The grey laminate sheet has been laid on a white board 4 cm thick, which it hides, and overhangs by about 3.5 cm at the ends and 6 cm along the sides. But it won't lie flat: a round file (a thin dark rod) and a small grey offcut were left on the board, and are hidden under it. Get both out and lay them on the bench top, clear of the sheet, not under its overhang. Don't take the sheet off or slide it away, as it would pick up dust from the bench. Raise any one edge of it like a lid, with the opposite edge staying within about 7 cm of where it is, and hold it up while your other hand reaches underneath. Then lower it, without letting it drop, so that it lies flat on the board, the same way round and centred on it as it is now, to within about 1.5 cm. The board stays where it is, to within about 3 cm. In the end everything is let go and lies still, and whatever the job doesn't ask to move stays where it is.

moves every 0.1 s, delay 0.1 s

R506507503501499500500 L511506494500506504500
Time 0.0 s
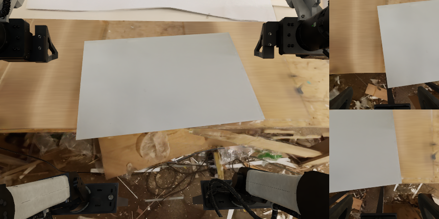C563 R566584327496588547600505500094 L431581324503588548600498497094

R511513506 L523513489500513509500
R518521511502497500495 L533517484502519512495
R521522516505495500495 L533512483506522515495
R522524520507493500494 L530508486509522515495
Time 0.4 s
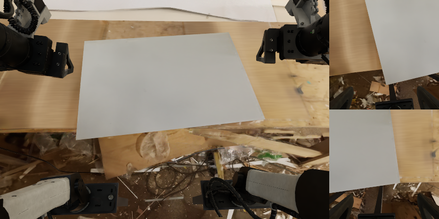C563 R570589327497590544600504498090 L440587320505590543598503482091

R522524522508491500500 L528509489510522516500
R522523524508491500495 L526510492510522515500
R523524525508490500500 L525510493510522515500
R523525526508490500500 L525509494511522514495
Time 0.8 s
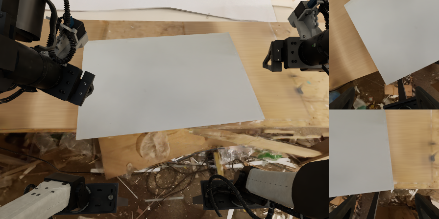C563 R579599330496589546600504501084 L451593314504589545589517458088

R523526525508490500500 L525509494512522513495
R522525525509491500494 L525509494513522512495
R522525524509491500494 L525509495514522511500
R523525524509491500494 L526509496515522511495
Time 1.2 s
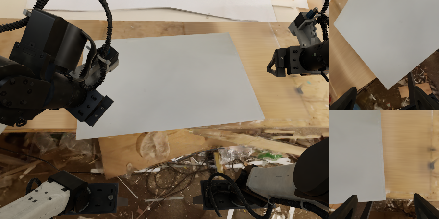C563 R586607335494588547600504506080 L460599310505587549574529440083

R524525524508491500500 L527509498516522510500
R524526524508491500500 L528509498517521509495
R523527523508491501500 L529508499518521508500
R523527522508491501494 L531509499519520508495
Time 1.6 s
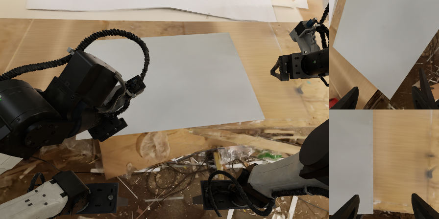C563 R594617340491586550599504511075 L469606305510583554551543426077

R523526521508491501494 L533508500520519507500
R519523519508492500495 L534510500522518506495
R516519518507493500500 L535509501523517504500
R509511514507494500500 L525502504519511501500
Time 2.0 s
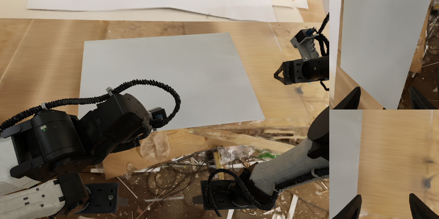C563 R603627345488584552599503517068 L481615301517576562523559422071

R504505510505495501500 L527500505519509500495
R501499507505496501500 L532502504521509500495
R500499505504497502500 L530506501518509501500
R499499504503497502500 L531509502519507501495
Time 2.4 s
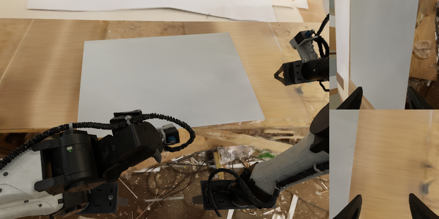C563 R605630347488583554598502519067 L488619299524568570512569429066

R499500503503498503500 L534509504521505500495
R499500503502498502500 L534507502521505499500
R500499503 L536508503522503498494
R500499502 L537507505524500496494
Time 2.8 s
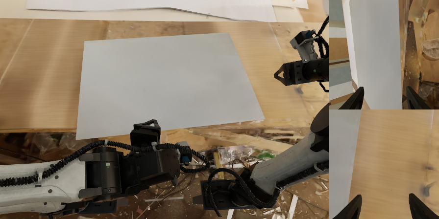C563 R605630348486582555598503521067 L497629297526558577496580440060

R500498501 L536507504523499496500
R501497501 L534507505523496495493
R501497501 L532503506523494493493
R501498501 L529502506521493493500
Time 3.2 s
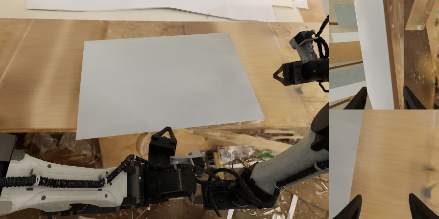C563 R604630348484582555597504522067 L507638297526545586490589457052

R501497501 L524494505518494492500
R502498501 L523488505515494491495
R502498501 L523487504514493490495
R501498501 L520491503512493492500
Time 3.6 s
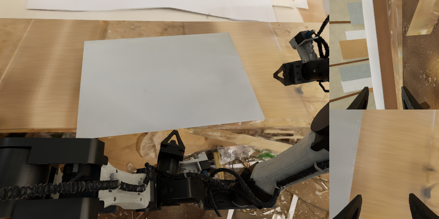C563 R604630348485582556597503522067 L512643299522532592490595470047

L516494502511494494500
L512493502510494496500
L512493501509495496500
L512494501508495496500
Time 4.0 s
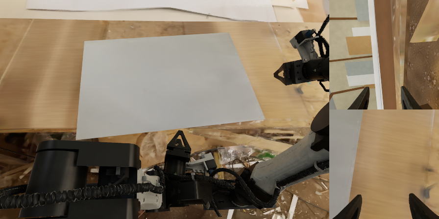C563 R604630349485582556597503522067 L516645299519525595492597476046

L511496501508495497500
L509496500507496497500
L507494500506497497500
L505492499504497497500
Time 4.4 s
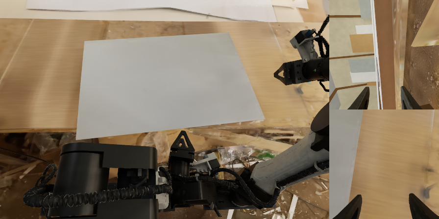C563 R604630349485582556597503522067 L518646300517520597493598481046

L505492499503498497500
L504493499503498498500
L503495499503498498500
L502495499502498499500
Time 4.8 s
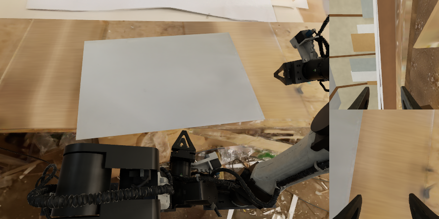C563 R604630349485582556597503522067 L519645300516518597495598483046

L502497499
hold
L498502500
L498502500
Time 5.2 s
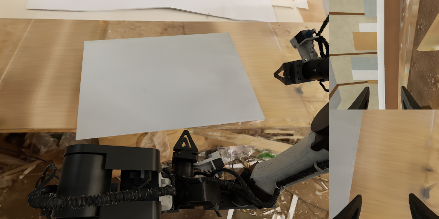C563 R604630349485582556597503522067 L520643300515516598497599484046

L498502500
L499502500
hold
hold
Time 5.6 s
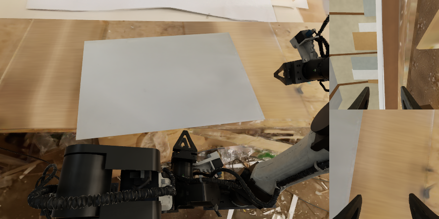C563 R604630349485582556597503522067 L519644300515516598496599484046

hold
L496500507500498499500
L492500514500495499500
L487500521500492499494
L483501526500491499494
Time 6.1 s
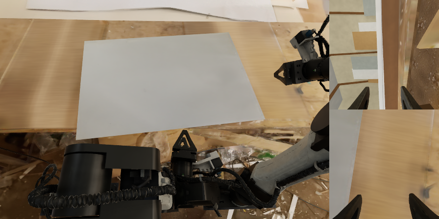C563 R605630349485582556598503522067 L519644301513516598496599484044

L482501526500490499495
L483501524500491499500
L486501519500493500500
L488501516500494500500
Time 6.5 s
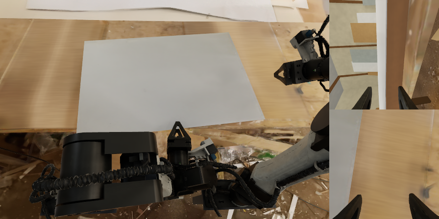C563 R605630349485582556598503522067 L514644309503516599498599484039

L492495510500496500491
L495489507500498500491
L497479505500499500485
L498469506500499499489
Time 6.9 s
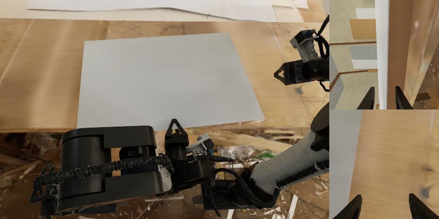C563 R605630349485582556598503522067 L511644311499516599497599484028

L498461507499499498484
L498461508497499499489
L498463509494500499486
L498465509491500499492
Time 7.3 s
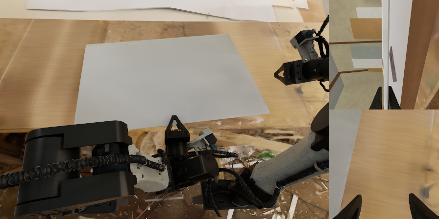C563 R605630349485582556598503522067 L511634312499517599499599483006

L498465509489500498500
L497463509488500499500
L495460510488500499500
L494458511488500499498
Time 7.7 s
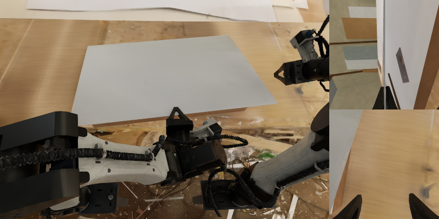C563 R605630349485582556598503522067 L512625315499527596500596473003

L493455512488500499498
L493453513489500499498
L492450513490500499498
L491448514490500499498
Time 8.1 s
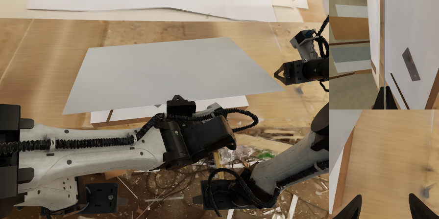C563 R605630349485582556598503522067 L512614318499540592502592460003

L490446516491500499498
L489444517491500499498
L489445518492500498498
L489445519493501499498
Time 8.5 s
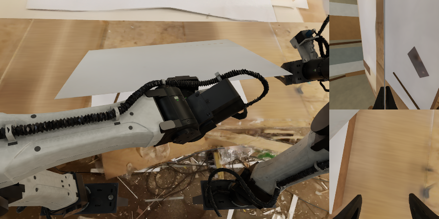C563 R605630349485582556598503522067 L512603323499553585504585447003

L489448521493501499498
L491451523493501499498
L493457525494500499498
L495461524493501500498
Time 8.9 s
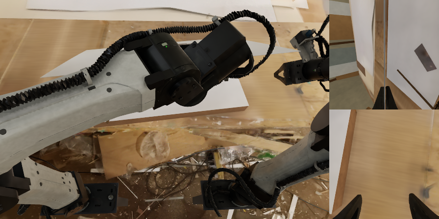C563 R605630349485582556598503522067 L510590329500563578506578438003

L495463523494502499498
L495462523494502499498
L494464521496502498498
L495467520497502498498
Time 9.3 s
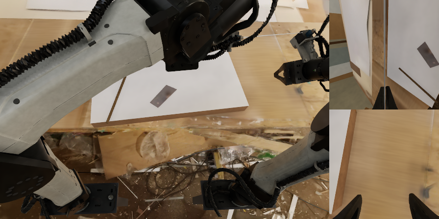C563 R605630349485582556598503522067 L509582336499571570507570429003

L495472516498502498498
L496475514
L497479510
L497482508503502498498
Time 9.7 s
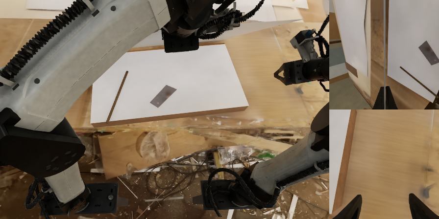C563 R605630349485582556598503522067 L509578340499576565507565425003

L498483507504502498498
L499484508505502498498
L499485508505502498498
L499485508505502498498
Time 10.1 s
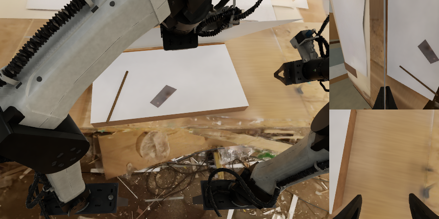C563 R605630349485582556598503522067 L508577340499577564507564423003

L500486507505501497498
L501487506505501497498
L502489505505500497498
L503489504505500496498
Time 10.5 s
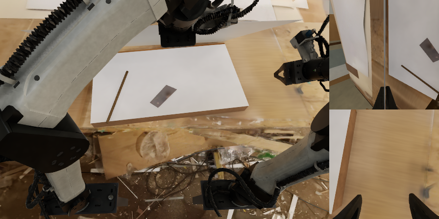C563 R605630349485582556598503522067 L507576341499577564504564424003

L503489504504499496498
L502490503504499496498
L501492502503499497498
L500497501
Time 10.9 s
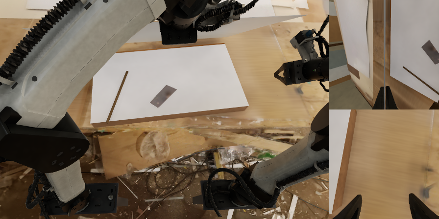C563 R605630349485582556598503522067 L508574341501575566505566425003

L498498500
L498499499
L498499499
L498499499
L498499499
L497499499
L498499499
L498499499
L498499499
L498499499
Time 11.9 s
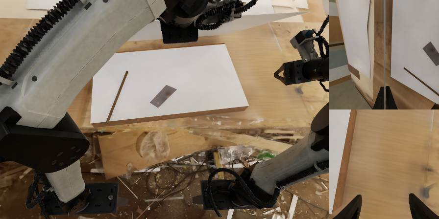C563 R605630349485582556598503522067 L509574342502574567506567426003

hold
hold
hold
hold
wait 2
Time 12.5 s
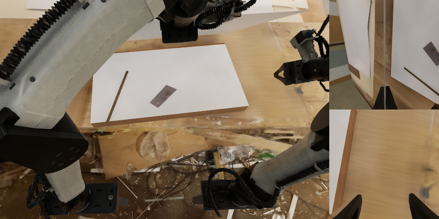C563 R605630349485582556598503522067 L508573342502574567506567426003

hold
L500502500
R486501497501502500500 L500502500
R471502495501505500500
R472502494501505500500
R467498497503506499500
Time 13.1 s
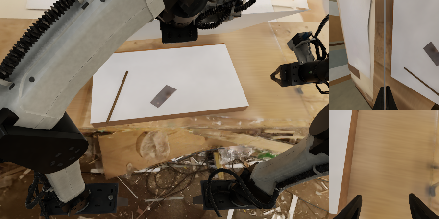C563 R600631347485582554598505520067 L508573342502574567507567426003

R470497499505509497500
R464501496504511497500
R461500497505512497500
R465499499505515497500
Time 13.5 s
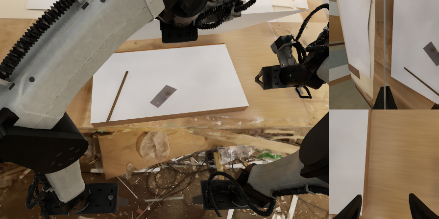C563 R586631344487582555599505515067 L508573342502574567507567426003

R467500499506516497500
R468500499506518498500
R468500498506519498500
R468499499506520497500
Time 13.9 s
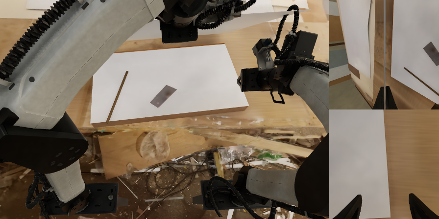C563 R571632342493582557600505505067 L508573342502574567507567426003

R469499499507521497500
R470500498507523497500
R472500497507524497500
R472499497508524497500
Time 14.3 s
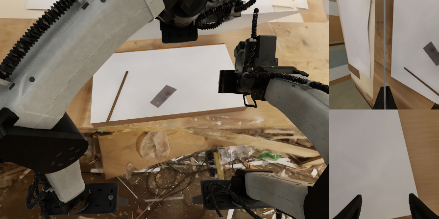C563 R556633340501581558600503493067 L508573342502574567506567426003

R473499497508525497500
R474501496508525497500
R474503495506526497500
R474503495505525497500
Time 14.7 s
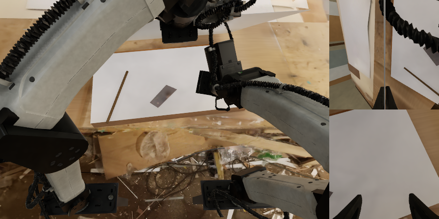C563 R542633339511579560598503478067 L508573342502574567506567426003

R473498497506525497500
R473497496507524496500
R473499494506523496500
R474501492505522495500
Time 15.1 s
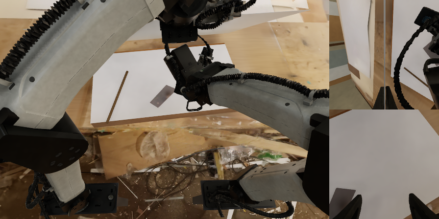C563 R527634338521578559593503463067 L508573342502574567506567426003

R475501492505521495500
R474501491505520494500
R475501490505519493500
R477502490504517492500
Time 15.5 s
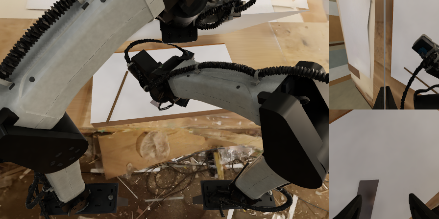C563 R514635337528577558587506450067 L508573342502574567506567426003

R483502490503515492500
R489502491503512492500
R495502491502510491500
R499501493502507491500
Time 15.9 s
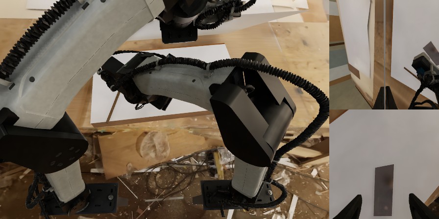C563 R501636335536576554578507438067 L508573342502574567506567426003

R502504495502505490500
R505507497502503490500
R506508499501502491500
R506508500501501491500
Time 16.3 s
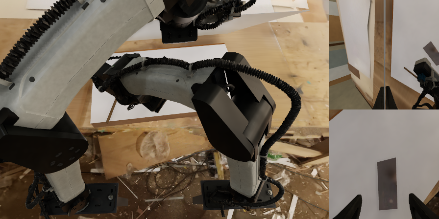C563 R498637334539576552575507434067 L508573342502574567506567426003

R504507501502501491500
R503508500502500492500
R504508500501500491500
R506505499501500491500
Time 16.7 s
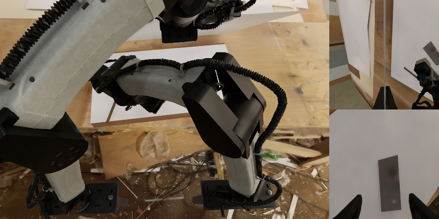C563 R497639334540576552574507433067 L508573342502574567506567426003

R507503500501499492500
R508502499501499492500
R509501499501499492500
R509501499501499492500
R509501499501499492500
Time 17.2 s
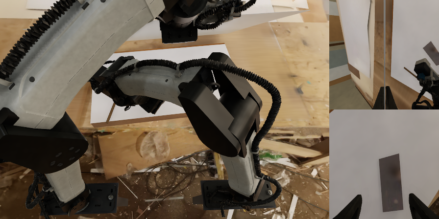C563 R496640335541576551573507432067 L508573342502574567506567426003

R508502498501499492500
R506502498501499494500
R504501498500499496500
R504501499
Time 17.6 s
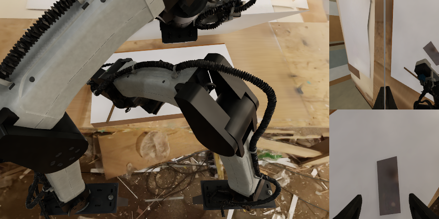C563 R497640335544572553574503433067 L508573342502574567506567426003

R503501499
R503502499
R502502499
R502502499
R502502499
hold
